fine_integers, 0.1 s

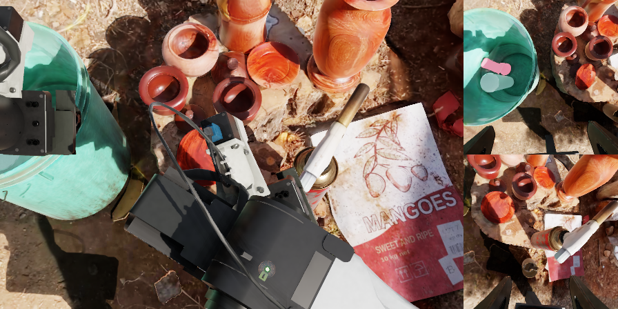R 201 -32 283, 59 -15 -79, 27 -89 37, 61. L 275 243 309, 47 -2 -88, -1 -100 2, 92. Camera 51 0 806, 35 2 -94, 5 -100 0
20111,-3233,28291,26832,5431,8382,6073,27479,24306,30853,30265,-12,7626,9220

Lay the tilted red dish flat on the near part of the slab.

20274,-1258,27534,26091,5098,9092,5206,27480,24307,30856,30265,-12,7628,9220
